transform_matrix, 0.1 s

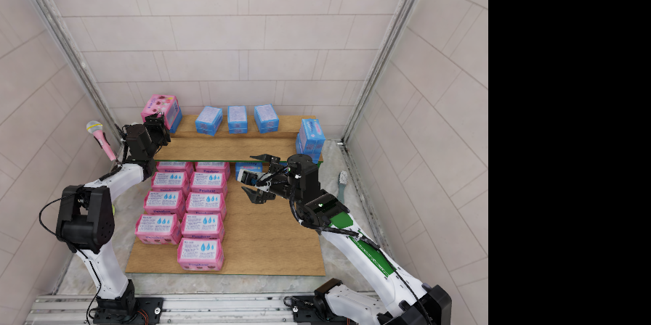R 306 -77 313, 61 74 -30, -68 29 -67, 92. L 594 250 279, 99 -13 -1, -1 0 -100, 67. Camera -105 -59 860, 64 0 -77, -1 -100 -1
right matrix: 0.407 -0.684 0.605 0.306 -0.608 0.292 0.739 -0.077 -0.682 -0.669 -0.297 0.313; gripper: 0.092
left matrix: -0.133 -0.012 0.991 0.594 -0.991 0.005 -0.133 0.250 -0.003 -1.000 -0.013 0.279; gripper: 0.067

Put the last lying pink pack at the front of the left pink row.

right matrix: 0.408 -0.684 0.605 0.306 -0.608 0.291 0.739 -0.077 -0.681 -0.669 -0.297 0.313; gripper: 0.093
left matrix: -0.135 -0.018 0.991 0.591 -0.991 0.007 -0.135 0.250 -0.004 -1.000 -0.019 0.297; gripper: 0.026
